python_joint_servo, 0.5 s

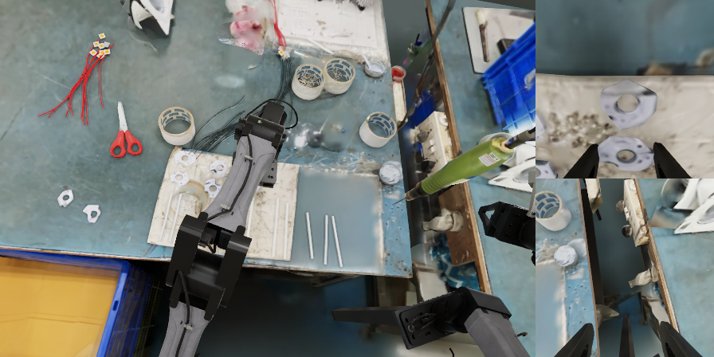R joints -30 40 50 -63 0 0, 170 -404 196, 51 -29 -81, -49 -87 0, 60. L joints -34 145 130 -71 -1 -15, 421 32 20, 6 -1 -100, -33 -94 -1, 50. Camera 141 162 755, 34 -21 -92, -27 -96 12
right.servo_j([-0.524, 0.693, 0.869, -1.105, 0.007, -0.007])
right.gripper.move(0.060)
left.servo_j([-0.592, 2.536, 2.276, -1.240, -0.014, -0.263])
left.gripper.move(0.050)

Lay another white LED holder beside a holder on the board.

right.servo_j([-0.539, 0.671, 0.895, -1.073, -0.016, -0.031])
left.servo_j([-0.597, 2.498, 2.261, -1.257, -0.025, -0.249])
left.gripper.move(0.062)
